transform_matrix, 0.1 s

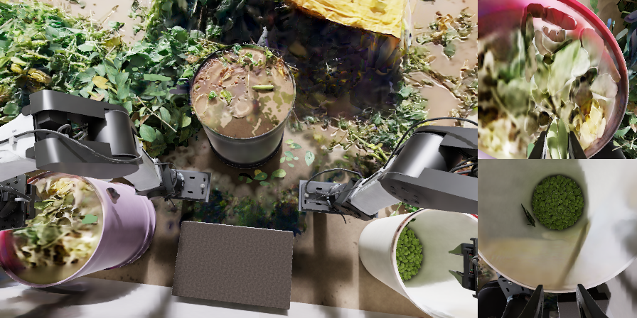R -125 -425 334, 1 2 -100, -100 6 -1, 34. L -95 474 364, -4 13 -99, 97 25 -1, 22. Camera -83 -1 923, 23 7 -97, 9 -99 -5
right matrix: -0.064 -0.998 0.007 -0.125 -0.998 0.064 0.019 -0.425 -0.020 -0.006 -1.000 0.334; gripper: 0.034
left matrix: -0.246 0.968 -0.042 -0.095 0.959 0.249 0.133 0.474 0.139 -0.008 -0.990 0.364; gripper: 0.022

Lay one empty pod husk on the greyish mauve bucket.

right matrix: -0.065 -0.998 0.006 -0.126 -0.998 0.065 0.013 -0.427 -0.013 -0.005 -1.000 0.334
left matrix: -0.296 0.954 -0.040 -0.114 0.946 0.299 0.128 0.473 0.134 0.000 -0.991 0.357; gripper: 0.020
